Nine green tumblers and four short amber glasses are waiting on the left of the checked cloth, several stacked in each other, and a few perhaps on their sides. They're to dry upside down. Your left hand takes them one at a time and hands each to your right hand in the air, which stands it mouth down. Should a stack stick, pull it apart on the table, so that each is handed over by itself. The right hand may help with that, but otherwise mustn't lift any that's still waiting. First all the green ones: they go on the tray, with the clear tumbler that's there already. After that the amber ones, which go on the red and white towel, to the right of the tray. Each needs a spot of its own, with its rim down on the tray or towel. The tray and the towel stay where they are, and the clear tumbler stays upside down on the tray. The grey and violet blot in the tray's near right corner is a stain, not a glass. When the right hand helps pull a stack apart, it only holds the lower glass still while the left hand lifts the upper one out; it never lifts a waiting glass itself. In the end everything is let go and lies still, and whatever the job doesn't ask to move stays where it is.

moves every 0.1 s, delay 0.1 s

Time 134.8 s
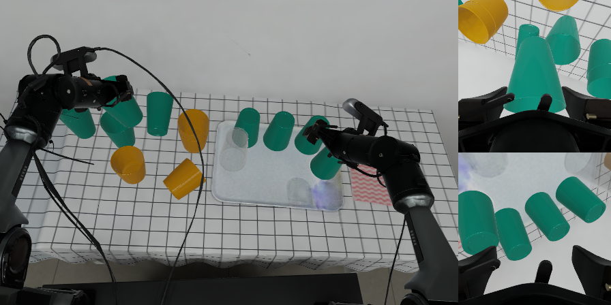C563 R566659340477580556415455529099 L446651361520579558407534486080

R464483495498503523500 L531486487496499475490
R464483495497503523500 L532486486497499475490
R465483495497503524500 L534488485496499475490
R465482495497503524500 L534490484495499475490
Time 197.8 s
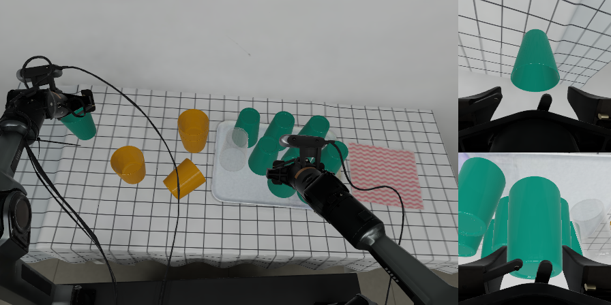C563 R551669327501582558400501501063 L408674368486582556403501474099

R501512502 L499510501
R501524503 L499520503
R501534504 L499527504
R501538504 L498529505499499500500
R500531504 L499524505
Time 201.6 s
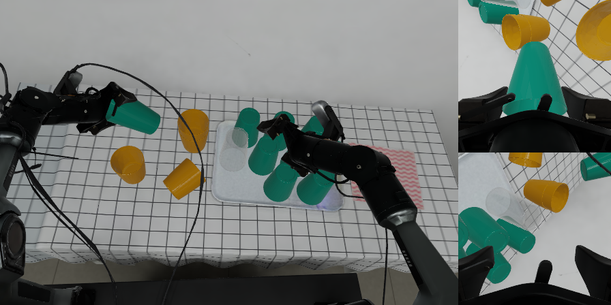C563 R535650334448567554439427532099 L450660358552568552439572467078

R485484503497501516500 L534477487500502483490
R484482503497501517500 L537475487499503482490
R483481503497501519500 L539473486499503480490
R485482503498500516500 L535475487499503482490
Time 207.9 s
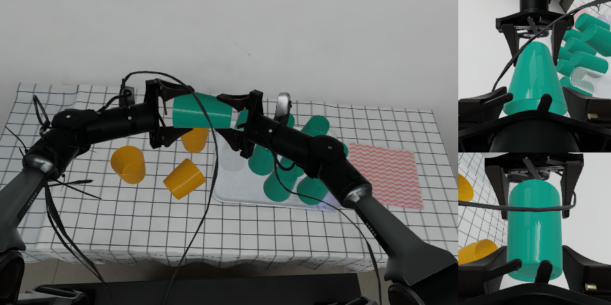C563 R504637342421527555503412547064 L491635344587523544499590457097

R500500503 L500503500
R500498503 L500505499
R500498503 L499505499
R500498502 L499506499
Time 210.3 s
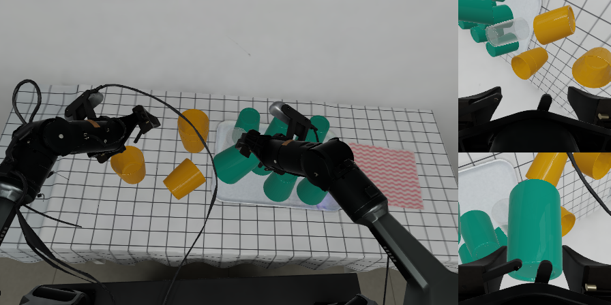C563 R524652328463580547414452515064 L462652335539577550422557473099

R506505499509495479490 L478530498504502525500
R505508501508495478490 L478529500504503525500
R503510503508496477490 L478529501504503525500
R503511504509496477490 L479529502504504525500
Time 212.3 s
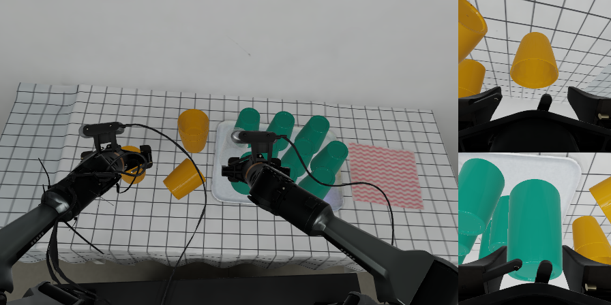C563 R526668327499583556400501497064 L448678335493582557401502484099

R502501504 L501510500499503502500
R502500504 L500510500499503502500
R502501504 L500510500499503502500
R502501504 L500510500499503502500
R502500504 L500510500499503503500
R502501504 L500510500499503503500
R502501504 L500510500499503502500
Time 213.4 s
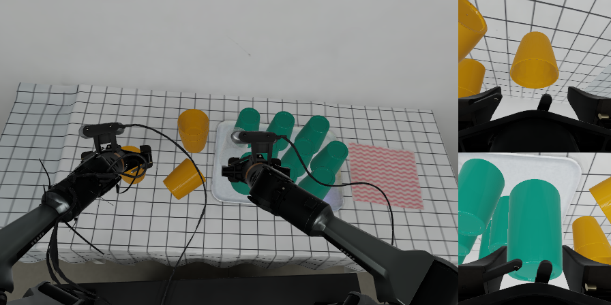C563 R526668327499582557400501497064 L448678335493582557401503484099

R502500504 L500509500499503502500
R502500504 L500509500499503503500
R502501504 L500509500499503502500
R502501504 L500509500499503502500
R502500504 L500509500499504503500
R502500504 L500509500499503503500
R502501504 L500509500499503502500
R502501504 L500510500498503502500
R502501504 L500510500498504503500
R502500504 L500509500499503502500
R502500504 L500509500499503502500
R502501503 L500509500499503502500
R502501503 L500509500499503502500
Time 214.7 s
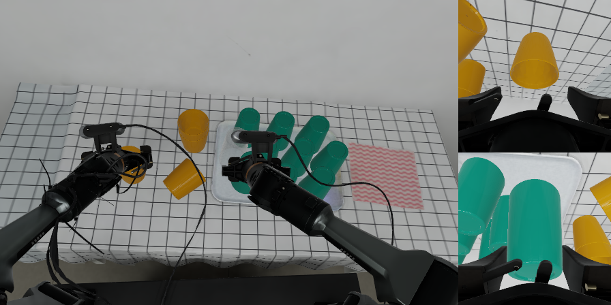C563 R526668327499582557400501498064 L448678335493582557401503485099

R502501503 L500509500499503502500
R501500503 L500508500499503502500
R501500502 L500509500499503502500
R501500502 L500509500499503502500
R502513504 L500520500498504503500
R503526505 L500532501498505503500
R503536506 L500541502497505503500
R502539506 L500544502498505503500
R501533506500500501490 L500538502498505502500
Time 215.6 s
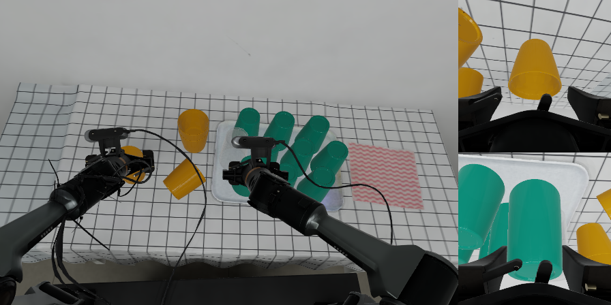C563 R527679328500582557400501498064 L448687336493583556401501487099

R501526505 L500532502499504502500
R501517505 L500525501499504502500
R501512504 L500521499498503501500
R501507503501500501521 L500516497498503501500
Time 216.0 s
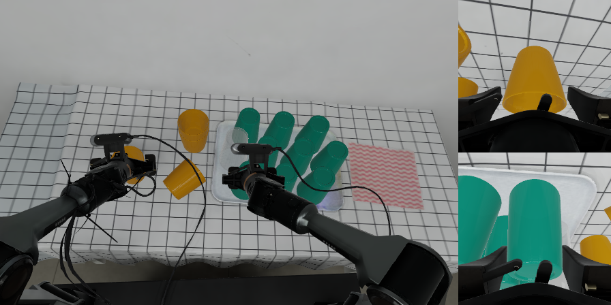C563 R527686329499582557400501498064 L448693338493582557401500488099

R501503502501500500521 L500513496497503501500
R502502501500500500517 L500512495497503501500
R502503500 L500512495497504502500
R502503500 L501512495497504502500
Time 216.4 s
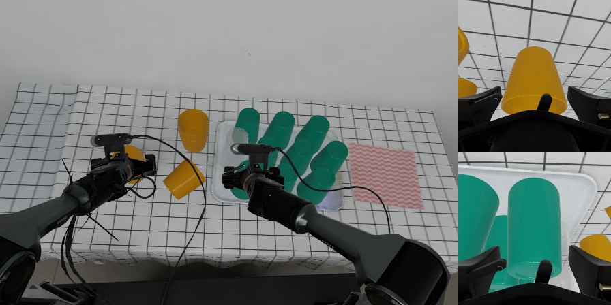C563 R527686330498582557400500497084 L448693338493582557401500487099

R502503500 L501512495497504501500
R502503500 L501511495497504501500
R502503500 L501511495497504502460
R502503500 L500511495497503502460
R502502500 L500511495497503502460
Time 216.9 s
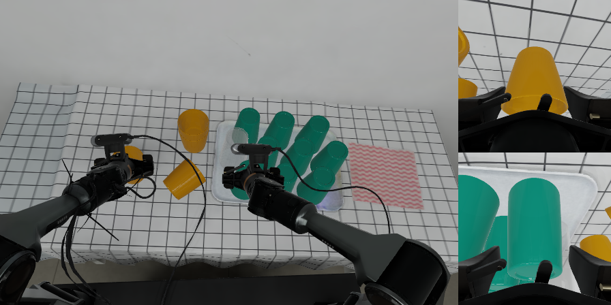C563 R527686330498582557400500497084 L448694338493582557401500487082

L500511495497503501460
L500511495497503501460
L500511495497503501460
R501488498 L499501497499502501490
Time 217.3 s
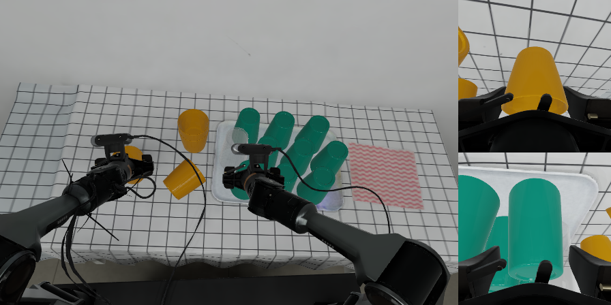C563 R528686330499582557400500498084 L448694338493582557401500488082

R500475496 L499490499500500500490
R501461495499501502500 L500481499500499498490
R502450495499502505500 L502473500500499496490
R504454494497504512500 L508473500500497490490
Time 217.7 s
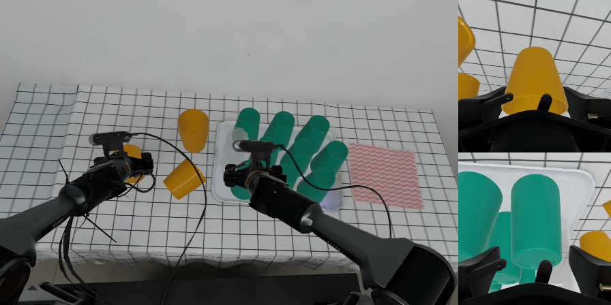C563 R528678329497583556400498498084 L448688338495582557401504485082

R508460492495505517500 L513476499500496486490
R511465494493507520516 L519478500500495483490
R511466495493507521516 L523478501501496481490
R510465497493507521508 L525478502501497481490
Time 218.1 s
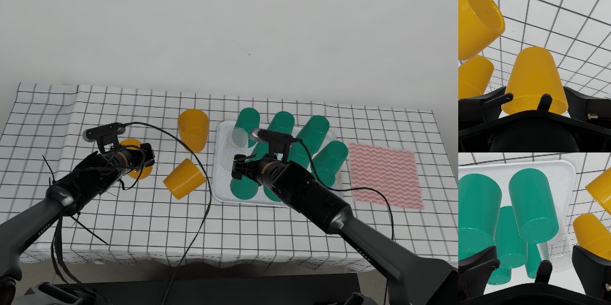C563 R531669327486585550403479508099 L454680337506583555405522476082

R511465498494507521500 L525477503501497481490
R511465501494508522500 L526477503501497481490
R510466502494507522500 L526477504501497481490
R508466504494507522500 L525477505501497480490
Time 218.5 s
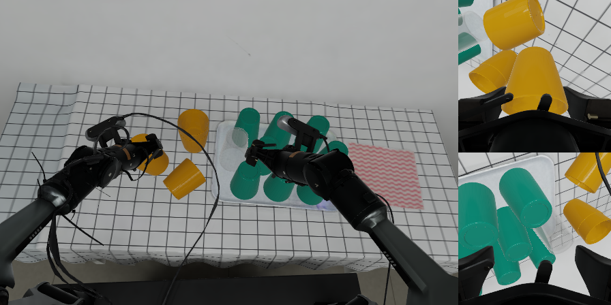C563 R536660327471584546412458521099 L463673337523581555415544471082

R505465504494506522500 L525476505501497480490
R502466506495505523500 L525476506501497480490
R500466507496504523500 L525476506500497481490
R496468509496503524500 L524477507500497481490
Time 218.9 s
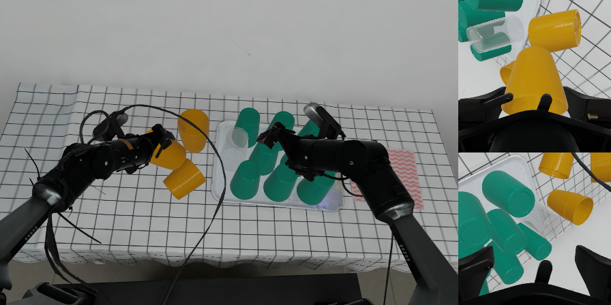C563 R539652330456578544427440533099 L473665337539574554430562465082

R493471510496502524500 L523477507500497481490
R490476512496501524500 L523477508500497481490
R488478514496500524500 L523478508500496481490
R486480515497500524500 L523478509500496481490
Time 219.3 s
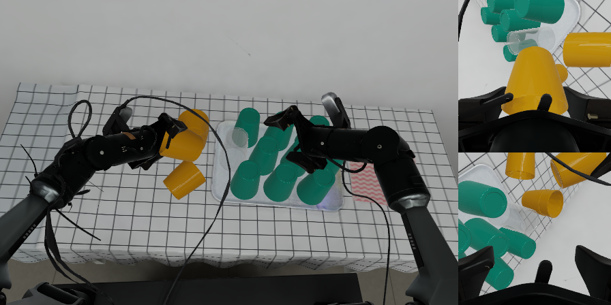C563 R537646334439566543447425540099 L482656338554564555449577461082

R484481516497500525500 L522480510499496481490
R483483516497499525500 L523479510499497481490
R482485515497499525500 L524480510499497481490
R481486513497499525500 L525481509499497481490
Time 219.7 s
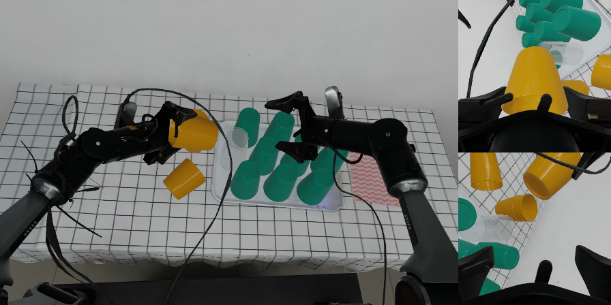C563 R534643341425550543470416545099 L490647340566551555471585457082

R481488509497499523500 L523483509498497483490
R486491505498499518500 L516489508499497488490
R488493501498499515500 L512493508499497491490
R488493499499498513500 L510496508499497493490
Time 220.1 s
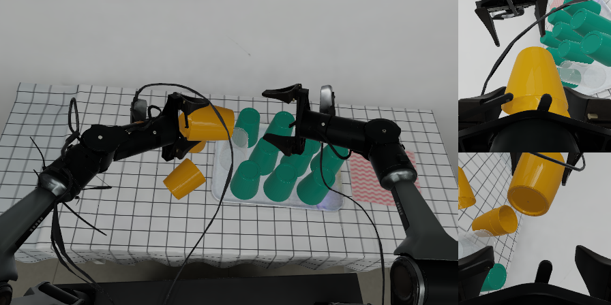C563 R529641344417535543488413548099 L497641341574538555489588454082

R488493499499498512500 L510497508499497494490
R489493498499498510500 L508499507500498496490
R488493496500498508500 L505501506500498498490
R487493495501497505500 L504503506500498499490
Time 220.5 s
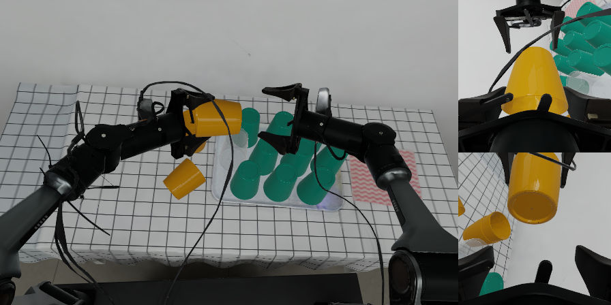C563 R528641346415528544497413550099 L501638341576532556498588452082

R485494494501497504500 L504504506500498500490
R486494495501497503500 L504504505500498500490
R486495496501498503500 L504504505500498500490
R490495498 L502506505
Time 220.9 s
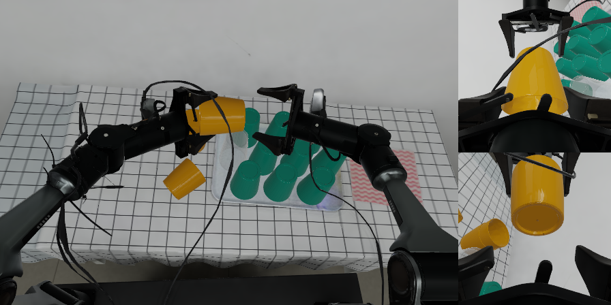C563 R524640344413526542498413550099 L502636342577530557502587452082

R493496499 L500507505
R495496499 L499508505
R495496498 L499508505
R495496498 L499509505500499503490
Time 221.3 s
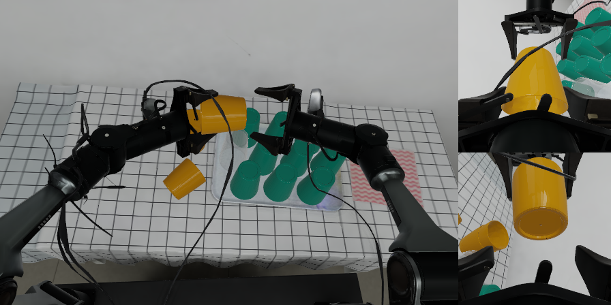C563 R524640344413526542499413550099 L503636342577529557503587451082

R495496498 L499509504
R495495498 L499509504500499503490
R495495498 L499509504500499503490
R497496499 L499509504500500503490
R497497499 L499509504500500504490
R497497499 L499509504500500504490
R497497499 L499509504500499503490
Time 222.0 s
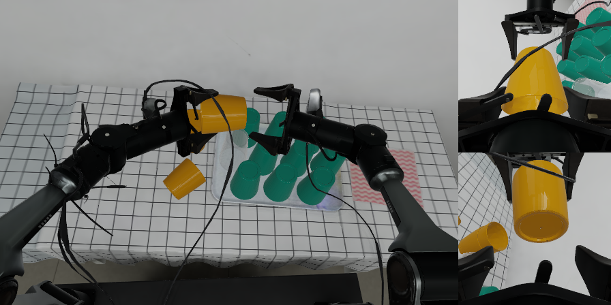C563 R523640344413525542499413550099 L503636342577529557503587452082

R498497499 L499509503500499503490
R498497499 L498510503500499503490
R498497499 L498510503500499503490
R498498499 L498510503500500504490
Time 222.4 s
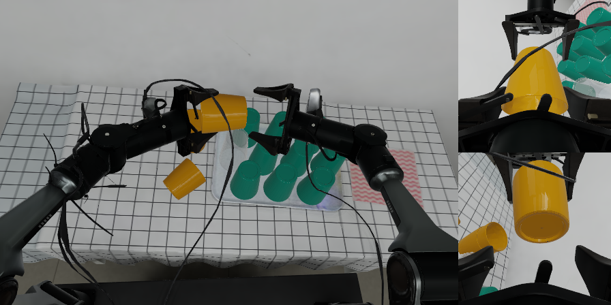C563 R523640344413525542499413549099 L503635342577528557503588452082

R498498499 L498511503499500504490
R498498499 L498511503499499504490
R498497499 L498510503499499503490
R498498499 L499509503500499503490
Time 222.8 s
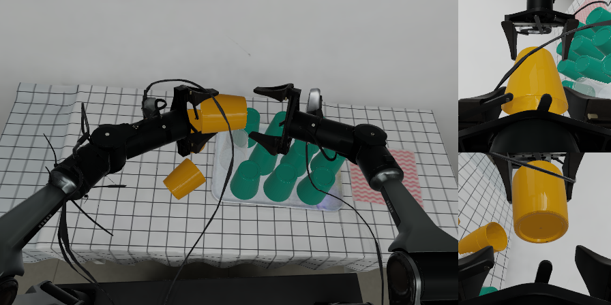C563 R523640344413525542499413549099 L503636342577529557503587452082

R498498499 L499510503500500503490
R499498499 L499510503500499503490
R499498499 L498510503500499503490
R499498499 L498510503500500504490
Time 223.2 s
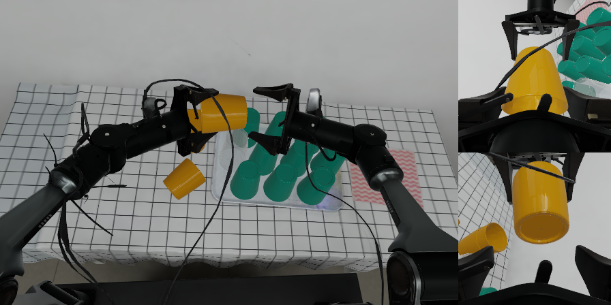C563 R523639344413525542499413549099 L503635342577529557503588452082

R499498499 L498511503499500504490
R499498499 L498511503499499504490
L498510503499499503490
L498510503500499503490
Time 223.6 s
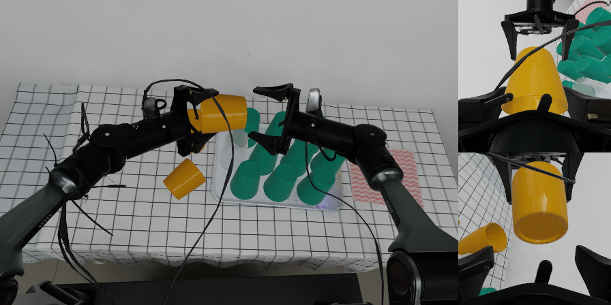C563 R523639344413525542499413549099 L503636342577529557503587452082

L499510503500500504490
R489494496501500499500 L499510503500500503490
R479489493501500498500 L498510503500499503490
R474487493 L498510503500499504490
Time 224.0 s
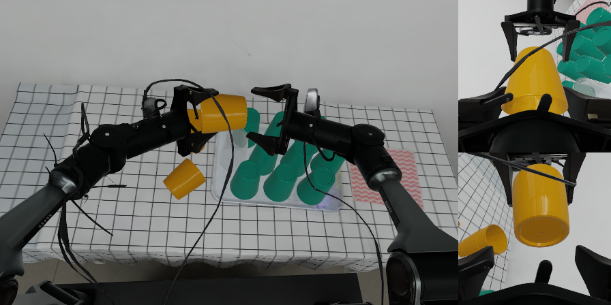C563 R519639343412525541498413550099 L503635342577529557503588452082

R475486495501502498500 L498511503499500504490
R482488498502502498495 L498511503499499503490
R488490500502502498495 L498510503500499503490
R495492501502502499460 L499510503500500503490
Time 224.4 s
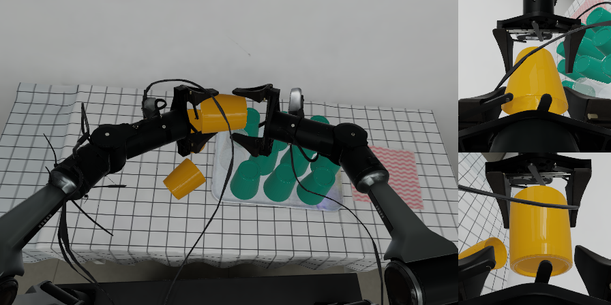C563 R512638342413527541497413550096 L503636342577529557503587452082

R499492502502502499460 L498510503500500504490
R501493501502501499460 L498510503499499504490
R500495499501500499460 L497508504500499503490
R500495499502500499460 L498508504500499503490
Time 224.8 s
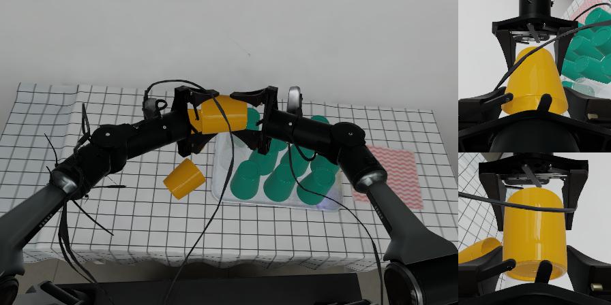C563 R511637342413527542498413550072 L503636342577529557503587451082

R500495499502500499460 L498508504500499503490
R500495499 L497508504500499503490
R500495499 L497508504500499503490
R500495499 L498508504500499503519
R500495499 L498508504500499503519
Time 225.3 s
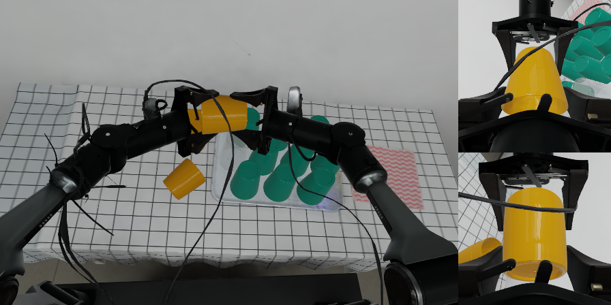C563 R511637342413527542498413550072 L503636342577529557503587451084

R500495499 L497508504500499503516
R501494500 L497509504500499503500
R501494501 L497509503500499503500
R501494502 L497510503500499503500
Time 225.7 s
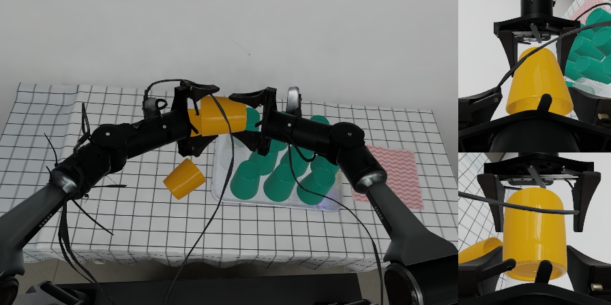C563 R511637342413528542496413549072 L503636342577529557503587452099

R501494502 L497510503500499504500
R514495504501502500490 L486510502500499504500
R527496506 L474511501500499504500
R539499508503504495490 L475507492503504507500
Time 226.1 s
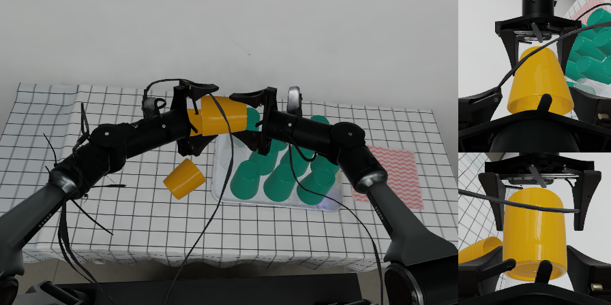C563 R513637342414528543496413549072 L501635343577528557504587451099

R544504509506506490490 L481504484507508510500
R533504505505505491490 L490505484507508510500
R532508506504504489490 L497506478508511511500
R536512509504505488490 L500507474508513512500
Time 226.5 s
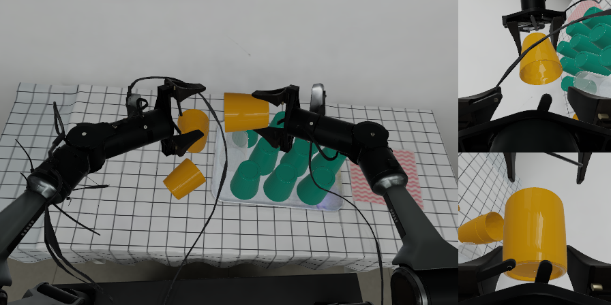C563 R525638345420534549489411544072 L496632338580527554497591459099

R533511509504505489490 L500508476507512511500
R535510510504505489490 L502513475506513512500
R537511511504506487490 L504518472505515513500
R534510510504506489490 L503519476504513513500
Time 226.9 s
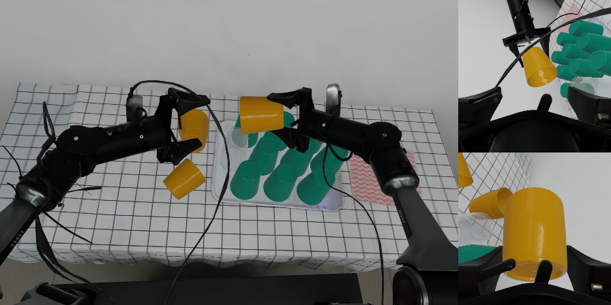C563 R535642347426542553480412543072 L498630331584529545486593467099

R537509512505506488490 L505526476503514514500
R540508513505506486490 L506531476502515515500
R537506512505506488490 L506531479501513513500
R539505513505507487490 L507537481499514514500
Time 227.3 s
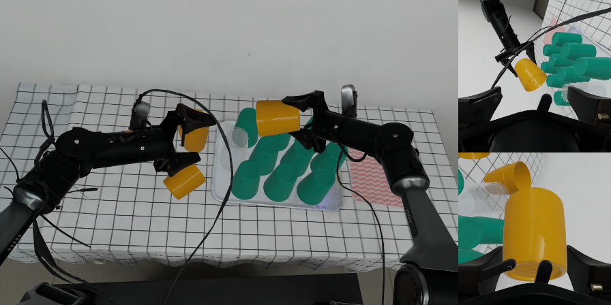C563 R547647349436551558469415541072 L500634322587537532470592475099

R542505515505507486490 L507543483498514516500
R538504514505506488490 L505542486497512515500
R541504514505507487490 L504546491498512516500
R544506514505507486490 L504549494498513517500
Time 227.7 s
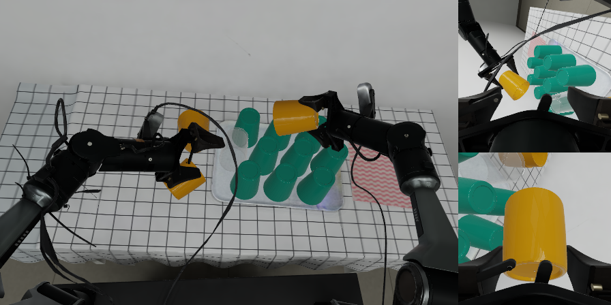C563 R558649352447557563459418540072 L502643317586548520456587479099

R539505513504506488490 L503545497499512516500
R542505513503506487490 L500546502500511517500
R545506513503507486490 L498549506501511518500
R541506512503507487490 L497544507501510517500
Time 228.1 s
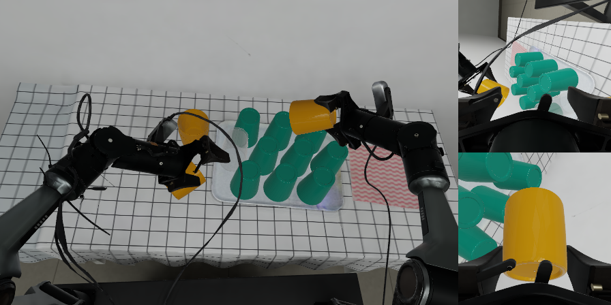C563 R568650354457561566451422539072 L503653316580559510443580483099

R544507512503507486490 L494543513504510517500
R547507512502506486490 L491542518506510518500
R543506511502506487490 L490538518506509516500
R545507509502506486490 L487534521508509516500
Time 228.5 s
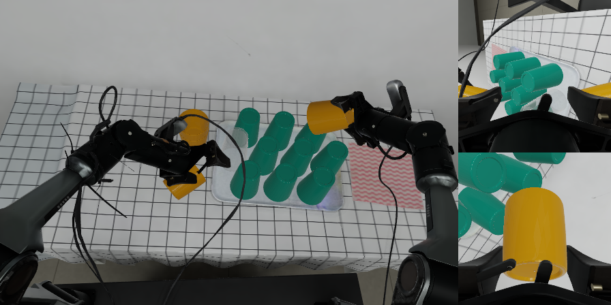C563 R582652357471566570441430541072 L502665321570572505429570494099

R547508509501506485490 L484531524511509517500
R545507508501505486490 L484527523510508515500
R547508507500505486490 L482524522511508515500
R548509506500505485490 L481521522511509515500
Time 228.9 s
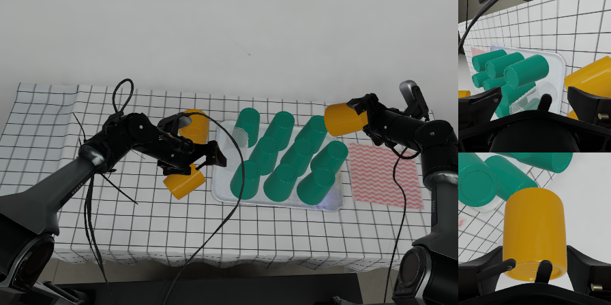C563 R594655358483569570433440544072 L499671327561579506420560507099

R545509506500505486490 L481518520511508514500
R547510504499504485490 L481516517511509514500
R549511503498504485490 L480516514511510515500
R547510502498503486490 L482515513510510514500
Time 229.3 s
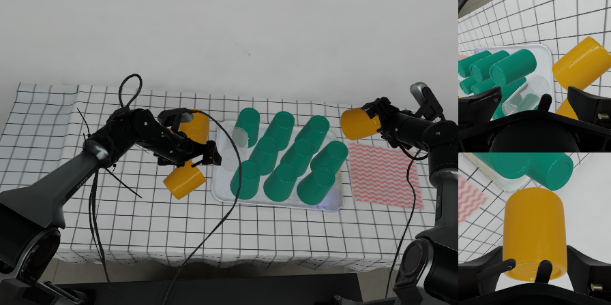C563 R605658358494572569427450546072 L496673331553584510416551520099

R548510501497503486490 L482515510509511514500
R549510500496503485490 L483515507508513515500
R546509500496503486490 L484514504506512514500
R547510498495502486490 L486514499505514514500
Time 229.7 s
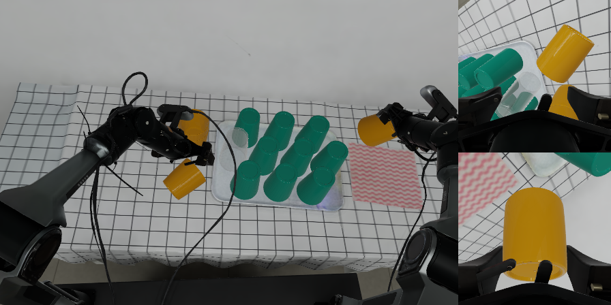C563 R618662357505576564421463550072 L491674333544589513414538534099

R549510497495502485490 L487514496505515515500
R545509496495501486490 L489514496504514514500
R546509495494501486490 L490513496505515514500
R548510494493501485490 L490512495505516515500
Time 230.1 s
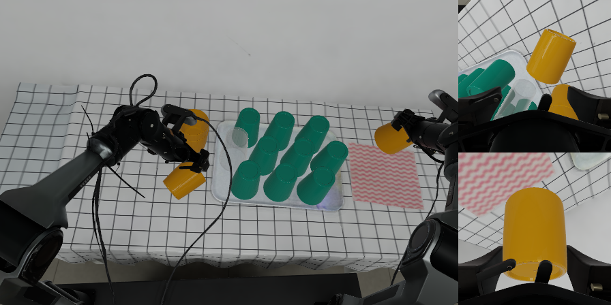C563 R630666355516579559417478552072 L489675332535593512416526547099

R541508495494501488490 L491511496504514513500
R536513496493500488490 L491510496505515514500
R531517498493499489490 L491509497506517515500
R524514499494499491490 L493508499506514512500
